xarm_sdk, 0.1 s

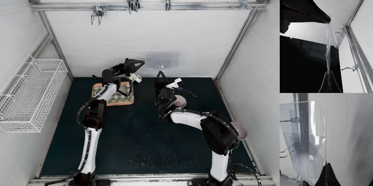R 486 -60 315, 97 -6 23, 23 -9 -97, 2. L 512 40 366, 2 -94 34, 98 -5 -20, 1. Camera -129 61 886, 64 -1 -77, -1 -100 0
right.set_servo_cartesian([486.4, -60.2, 314.5, -76.6, -4.2, -94.6])
right.set_gripper_position(15)
left.set_servo_cartesian([512.1, 40.1, 366.0, -30.5, 66.8, -121.4])
left.set_gripper_position(10)

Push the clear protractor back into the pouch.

right.set_servo_cartesian([485.2, -61.0, 311.3, -76.3, -1.2, -93.5])
right.set_gripper_position(0)
left.set_servo_cartesian([509.1, 40.1, 358.9, -24.2, 68.7, -115.5])
left.set_gripper_position(0)
